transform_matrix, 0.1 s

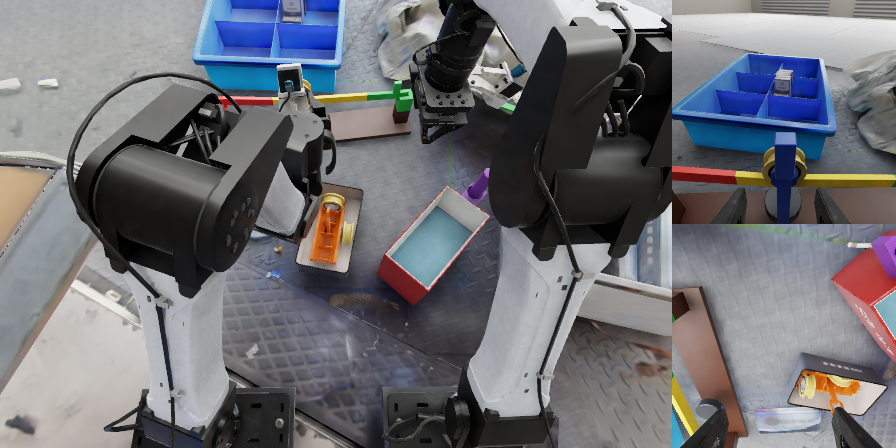R 428 -138 198, -1 9 -100, -100 -7 0, 66. L 489 68 175, 98 10 -16, 10 -99 2, 44. Camera 56 4 659, 39 0 -92, -1 -100 0
right matrix: 0.074 -0.997 -0.009 0.428 -0.993 -0.074 0.090 -0.138 -0.091 0.003 -0.996 0.198; gripper: 0.066
left matrix: 0.160 0.100 0.982 0.489 0.031 -0.995 0.097 0.068 0.987 0.015 -0.162 0.175; gripper: 0.044

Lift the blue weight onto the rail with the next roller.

right matrix: 0.073 -0.997 -0.009 0.429 -0.993 -0.074 0.090 -0.138 -0.091 0.003 -0.996 0.198
left matrix: 0.166 0.101 0.981 0.489 0.022 -0.995 0.099 0.066 0.986 0.006 -0.168 0.170
